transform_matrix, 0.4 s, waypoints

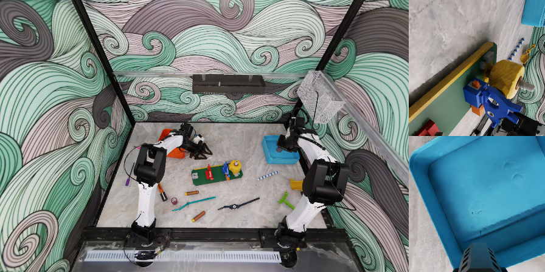R 429 -383 136, 42 -7 -91, -40 -91 -11, 29. L 390 33 98, -10 -81 -57, 5 -58 81, 49. Camera -135 54 887, 65 0 -76, 1 -100 1
right matrix: 0.816 -0.401 0.416 0.429 -0.410 -0.909 -0.072 -0.383 0.407 -0.112 -0.907 0.136; gripper: 0.029
left matrix: 0.993 0.048 -0.104 0.390 -0.057 -0.580 -0.812 0.033 -0.099 0.813 -0.574 0.098; gripper: 0.049

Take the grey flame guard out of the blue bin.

right matrix: 0.843 -0.400 0.360 0.404 -0.457 -0.885 0.086 -0.329 0.284 -0.237 -0.929 0.159; gripper: 0.000
left matrix: 0.982 -0.169 -0.079 0.390 -0.151 -0.465 -0.872 0.016 0.111 0.869 -0.483 0.122
